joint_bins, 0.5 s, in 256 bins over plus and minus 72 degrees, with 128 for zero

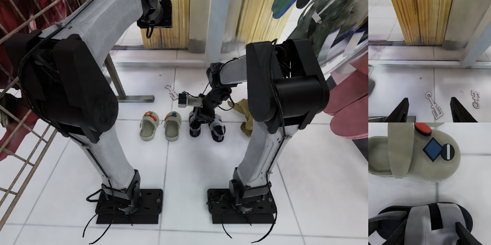R joints 9 102 60 -41 -27 -77, 313 -43 41, 5 46 -88, 100 -5 4, 54. L joints -13 98 104 -38 -11 -7, 493 86 340, 86 0 -52, 0 -100 0, 55. Camera -113 -1 561, 61 1 -79, 0 -100 -1

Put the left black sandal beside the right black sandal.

128 128 128 128 128 128 107 128 128 128 128 128 128 152
